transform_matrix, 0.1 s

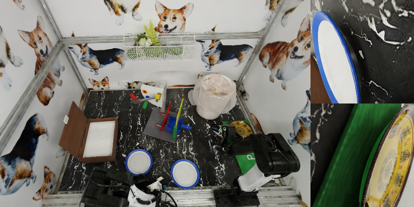R 307 -408 24, 52 -62 -59, 38 -45 80, 4. L 97 144 26, 80 15 -58, -57 -11 -81, 27. Camera -128 69 894, 63 -1 -77, -3 -100 -1
right matrix: 0.764 0.384 0.518 0.307 0.645 -0.452 -0.616 -0.408 -0.003 0.805 -0.594 0.024; gripper: 0.004
left matrix: 0.187 -0.569 0.801 0.097 -0.982 -0.115 0.148 0.144 0.008 -0.814 -0.581 0.026; gripper: 0.027

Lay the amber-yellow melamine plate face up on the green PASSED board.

right matrix: 0.762 0.379 0.526 0.308 0.648 -0.449 -0.615 -0.407 0.003 0.810 -0.587 0.025; gripper: 0.000
left matrix: 0.178 -0.549 0.817 0.102 -0.984 -0.105 0.145 0.145 0.006 -0.829 -0.559 0.029
